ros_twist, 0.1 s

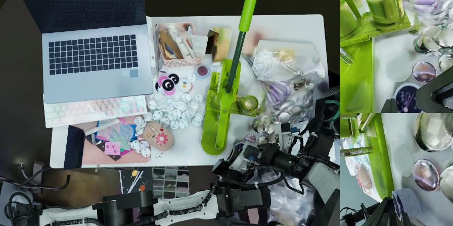R 249 -261 43, 33 76 -56, -22 -51 -83, 15. L 250 -218 31, 87 -14 -48, -26 -94 -20, 0. Camera 109 -32 954, 25 2 -97, 8 -100 0

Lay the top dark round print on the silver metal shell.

right_twist: {linear: {x: 0.000, y: 0.000, z: 0.000}, angular: {x: 0.00, y: 0.00, z: 0.00}}
right_gripper: {position: 0.014}
left_twist: {linear: {x: 0.000, y: 0.000, z: 0.000}, angular: {x: 0.00, y: 0.00, z: 0.00}}
left_gripper: {position: 0.000}
